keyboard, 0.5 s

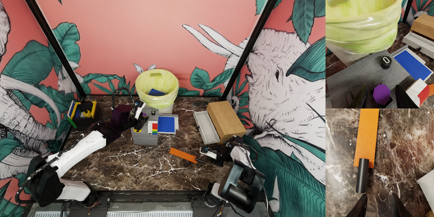R 290 848 337, -44 84 31, 28 -20 94, 36. L -86 653 482, 53 47 70, 80 -1 -60, 42. Camera 904, 2 77 63, 100 -3 0

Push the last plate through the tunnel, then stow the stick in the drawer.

R> x1
